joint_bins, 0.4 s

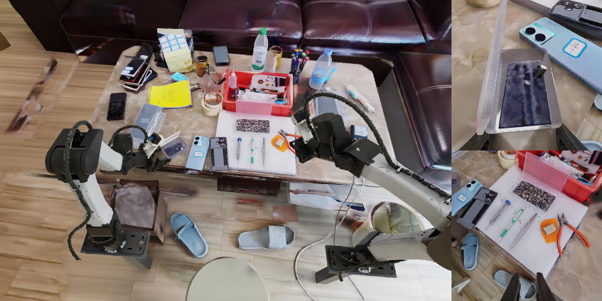R joints 40 76 64 -32 4 4, 301 -162 223, 59 41 -70, 57 -82 -1, 17. L joints 4 107 29 31 43 36, 348 306 14, 54 -65 -53, -77 -64 0, 62. Camera -198 31 944, 53 3 -85, 7 -100 1

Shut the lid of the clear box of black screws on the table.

124 124 127 123 128 126 45 128 128 128 128 128 128 150
